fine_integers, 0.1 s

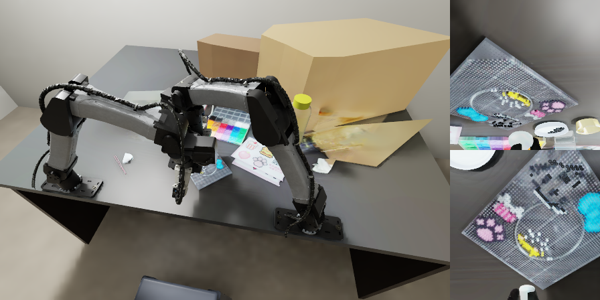R 156 -14 87, -5 0 -100, -4 -100 1, 8. L 100 -12 73, 39 1 -92, 4 100 3, 8. Camera -326 -203 672, 65 12 -75, 18 -98 0
15600,-1438,8702,31343,-620,-847,753,10043,-1238,7327,599,27406,332,752

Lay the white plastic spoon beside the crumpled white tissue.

15641,-1343,8714,31373,-597,-837,517,10032,-1344,7415,599,27405,320,288
